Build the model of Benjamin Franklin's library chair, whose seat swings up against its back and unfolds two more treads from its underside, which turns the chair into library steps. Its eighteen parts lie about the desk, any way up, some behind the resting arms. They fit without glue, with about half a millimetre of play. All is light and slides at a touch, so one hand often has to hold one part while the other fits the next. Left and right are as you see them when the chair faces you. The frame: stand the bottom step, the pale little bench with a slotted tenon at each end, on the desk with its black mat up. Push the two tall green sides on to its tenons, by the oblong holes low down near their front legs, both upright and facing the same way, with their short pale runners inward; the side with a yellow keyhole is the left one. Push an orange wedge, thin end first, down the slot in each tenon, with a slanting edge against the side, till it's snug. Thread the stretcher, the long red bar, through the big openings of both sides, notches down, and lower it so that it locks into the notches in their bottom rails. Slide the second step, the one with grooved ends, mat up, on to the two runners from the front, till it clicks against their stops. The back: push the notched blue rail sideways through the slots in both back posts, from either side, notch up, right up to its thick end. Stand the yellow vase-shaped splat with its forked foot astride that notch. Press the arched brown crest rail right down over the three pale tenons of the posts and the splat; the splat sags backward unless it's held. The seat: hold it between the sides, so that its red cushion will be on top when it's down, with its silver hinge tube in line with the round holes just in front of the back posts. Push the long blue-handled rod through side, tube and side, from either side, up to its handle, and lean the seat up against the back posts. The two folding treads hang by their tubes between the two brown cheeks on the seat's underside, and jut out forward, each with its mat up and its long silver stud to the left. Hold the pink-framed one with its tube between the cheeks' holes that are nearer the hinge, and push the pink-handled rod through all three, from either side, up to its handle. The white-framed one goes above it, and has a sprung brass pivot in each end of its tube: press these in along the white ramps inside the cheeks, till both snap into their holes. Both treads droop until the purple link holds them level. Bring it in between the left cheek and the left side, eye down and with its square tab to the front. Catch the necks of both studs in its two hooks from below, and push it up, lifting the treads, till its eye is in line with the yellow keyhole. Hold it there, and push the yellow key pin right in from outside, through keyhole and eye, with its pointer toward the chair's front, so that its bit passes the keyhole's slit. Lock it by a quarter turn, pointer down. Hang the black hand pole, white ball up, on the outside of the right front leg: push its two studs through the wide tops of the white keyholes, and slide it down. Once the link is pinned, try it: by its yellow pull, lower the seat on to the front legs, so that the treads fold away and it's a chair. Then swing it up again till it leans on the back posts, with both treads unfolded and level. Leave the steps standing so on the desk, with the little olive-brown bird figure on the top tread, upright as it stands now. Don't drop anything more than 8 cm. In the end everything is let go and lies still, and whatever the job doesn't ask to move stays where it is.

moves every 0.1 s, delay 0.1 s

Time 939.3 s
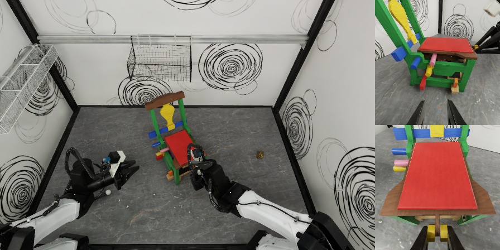C550 R510691354463555575589498545022 L456685355580521557558498419029

R499505501
R499504501
R499504501
R499504501
R499504501
R499504501
R499504501
R499504500
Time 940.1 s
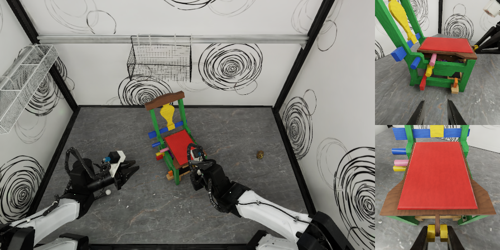C550 R510691354463555575589498545022 L456685355580521557558498419029

R500500500500500500500
hold
hold
hold
L492505506499497504512
L484510513499493508512
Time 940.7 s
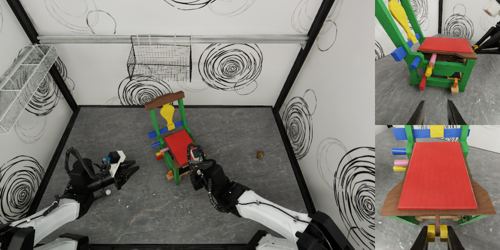C550 R510691354463555575589498545022 L456685355580521557558498419032

L468520521497488515507
L457529525494485521500
R501493500 L442542522489483529500
R502485499499499499500 L433552516484482535500
R500476501500499500500 L425557501478485539500
